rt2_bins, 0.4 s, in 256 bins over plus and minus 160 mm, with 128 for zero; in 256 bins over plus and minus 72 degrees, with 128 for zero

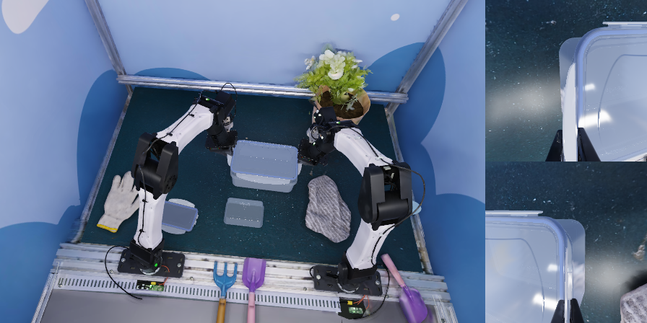R 369 -154 106, 14 35 -92, -9 -93 -37, 2. L 375 98 109, 0 -28 -96, -6 -96 28, 9. Camera -192 21 987, 52 2 -85, 8 -100 2

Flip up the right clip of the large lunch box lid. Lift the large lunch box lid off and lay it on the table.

0 137 127 131 127 120 128 255 138 127 130 128 120 129 255
